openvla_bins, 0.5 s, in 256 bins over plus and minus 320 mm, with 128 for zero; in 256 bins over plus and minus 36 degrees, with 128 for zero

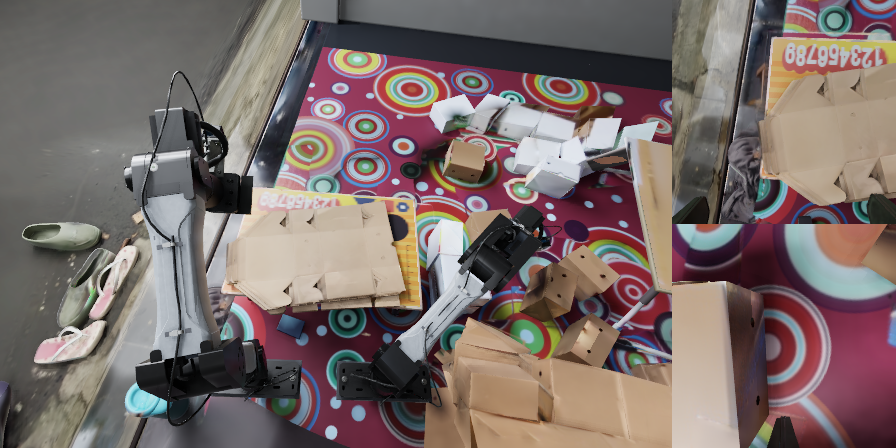R 513 90 1097, 33 27 91, 10 94 -32, 0. L -217 -51 682, -3 4 100, 100 5 2, 92. Camera 1067, 2 -52 -85

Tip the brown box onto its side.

125 119 142 96 130 123 0 128 128 128 128 128 128 255
